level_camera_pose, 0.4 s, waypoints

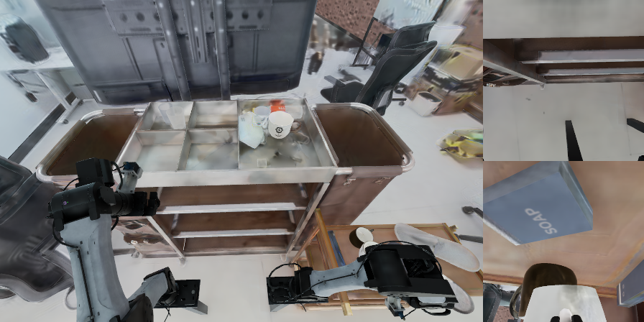R 518 860 177, 7 83 55, -99 12 -5, 9. L -319 533 296, 0 88 48, 100 0 0, 94. Camera 958, -1 75 66, 100 2 0
R630715294507583555401512495009 L420633324500588548600500500094

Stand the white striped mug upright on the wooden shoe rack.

R623717296498580559400500497000
